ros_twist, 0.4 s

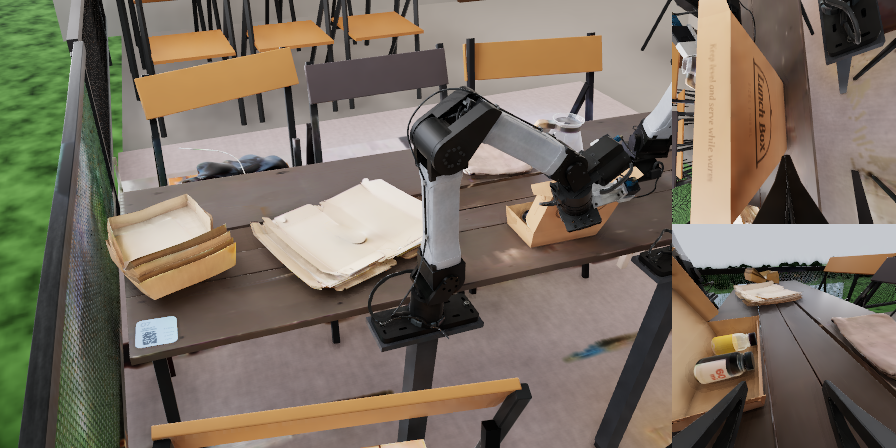R 282 -220 61, 24 95 -22, 97 -25 -2, 79. L 75 -52 139, 44 -52 -73, -84 6 -54, 0. Camera -747 732 831, 78 -25 -57, -31 -95 0

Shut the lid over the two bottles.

right_twist: {linear: {x: 0.000, y: -0.001, z: 0.002}, angular: {x: 0.00, y: 0.00, z: 0.00}}
right_gripper: {position: 0.080}
left_twist: {linear: {x: 0.000, y: 0.001, z: -0.003}, angular: {x: -0.01, y: 0.00, z: 0.01}}
left_gripper: {position: 0.000}
